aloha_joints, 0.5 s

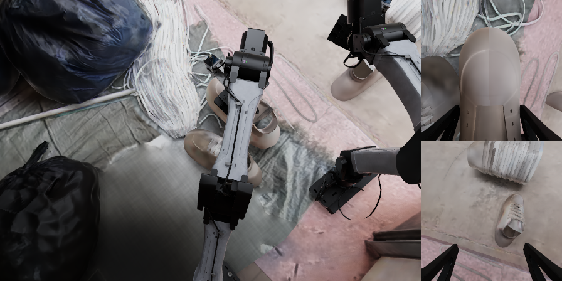R joints -28 75 61 -43 26 34, 252 -471 196, 22 -62 -75, -94 -34 0, 94. L joints -50 138 144 -85 -3 -56, 330 -131 150, 17 -12 -98, 10 -99 14, 82. Camera 88 157 933, 24 -19 -95, -62 -78 0
[-0.876, 2.411, 2.517, -1.475, -0.050, -0.985, 0.87, -0.491, 1.305, 1.060, -0.749, 0.461, 0.589, 0.99]

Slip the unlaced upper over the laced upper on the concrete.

[-0.835, 2.260, 2.431, -1.448, -0.063, -0.973, 0.80, -0.338, 1.277, 1.029, -0.670, 0.507, 0.523, 1.00]
